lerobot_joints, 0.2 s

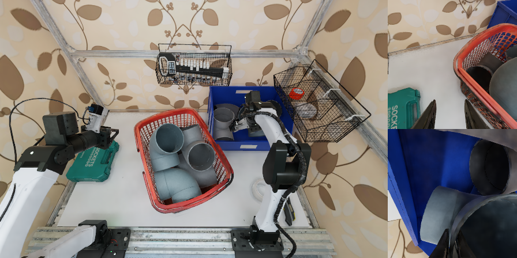R joints 0 115 103 -54 18 -104, 482 -361 163, 39 -30 -87, 92 22 34, 10. L joints 0 63 69 -42 14 10, 328 265 316, 79 -25 -57, -30 -95 0, 36. Camera -54 -59 799, 63 1 -78, 0 -100 -1
{"right_j1.pos": -0.2, "right_j2.pos": 115.3, "right_j3.pos": 103.5, "right_j4.pos": -53.8, "right_j5.pos": 18.2, "right_j6.pos": -103.6, "right_grip.pos": 11, "left_j1.pos": -0.3, "left_j2.pos": 62.7, "left_j3.pos": 69.3, "left_j4.pos": -42.3, "left_j5.pos": 14.3, "left_j6.pos": 9.9, "left_grip.pos": 38}

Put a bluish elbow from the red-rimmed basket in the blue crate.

{"right_j1.pos": -0.1, "right_j2.pos": 116.8, "right_j3.pos": 101.1, "right_j4.pos": -52.8, "right_j5.pos": 20.6, "right_j6.pos": -104.6, "right_grip.pos": 0, "left_j1.pos": -0.3, "left_j2.pos": 62.7, "left_j3.pos": 69.3, "left_j4.pos": -42.3, "left_j5.pos": 14.3, "left_j6.pos": 9.9, "left_grip.pos": 38}
